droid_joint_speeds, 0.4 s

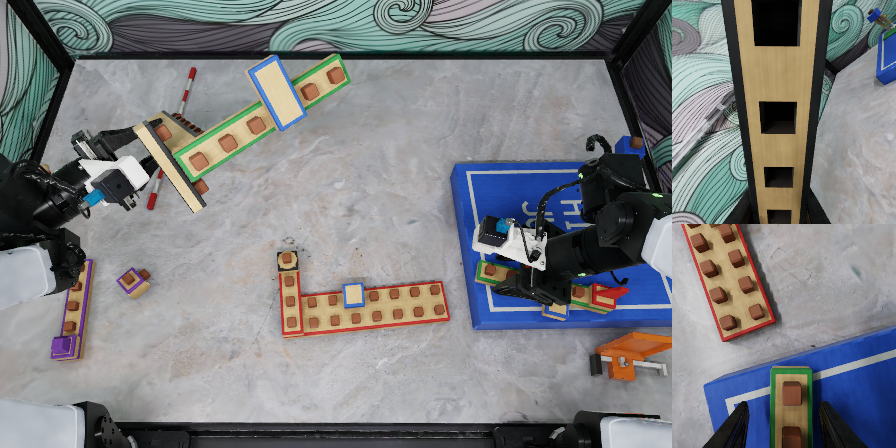R joints -2 83 45 -48 -29 -76, 242 -234 76, 11 49 -87, 97 -25 -2, 51. L joints 14 90 31 65 65 47, 367 232 234, 61 -79 6, -46 -42 -78, 31. Camera -3 7 717, 45 0 -89, 0 -100 0

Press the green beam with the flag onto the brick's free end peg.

[0.06, 0.06, -0.05, 0.12, 0.01, 0.06, 0.45, 0.00, 0.00, 0.00, 0.00, 0.00, 0.00, 0.81]
